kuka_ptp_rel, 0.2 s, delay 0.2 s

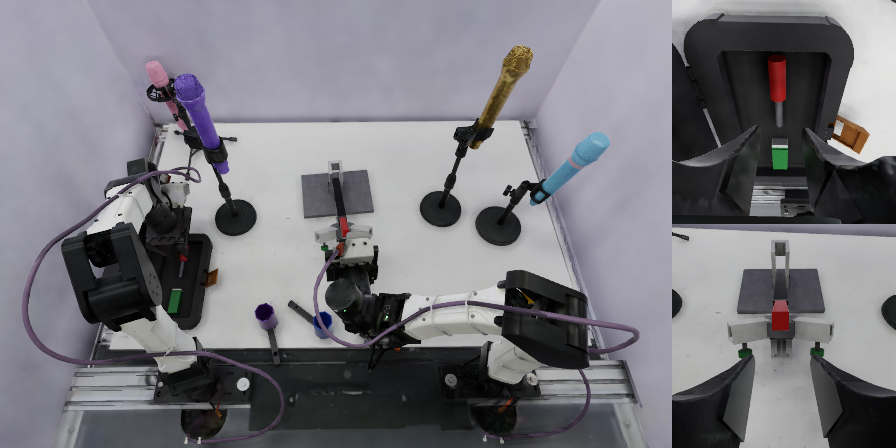R joints 73 90 41 25 67 22, 245 -8 166, 99 9 -14, 9 -100 0, 51. L joints 17 100 70 -52 2 16, 295 400 77, 15 0 -99, 2 -100 0, 40. Camera -157 12 948, 51 1 -86, -1 -100 -1

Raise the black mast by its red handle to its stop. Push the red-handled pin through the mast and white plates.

R: GRIP(49.9)
L: PTP_REL {A1 -0.11, A2 2.45, A3 2.40, A4 -1.37, A5 -0.38, A6 0.07}
L: GRIP(39.7)
